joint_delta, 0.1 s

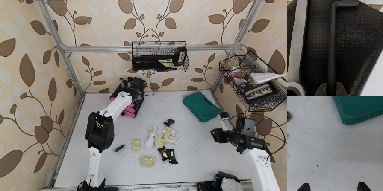R joints -19 47 43 -47 -14 -18, 237 -342 183, 65 4 -76, 7 -100 1, 55. L joints -25 120 109 -41 -24 -28, 524 132 195, 68 12 -72, 18 -98 0, 9. Camera -127 76 870, 69 -2 -72, -4 -100 0

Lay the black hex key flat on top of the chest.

R500495493497492496501 L498498490517479495491
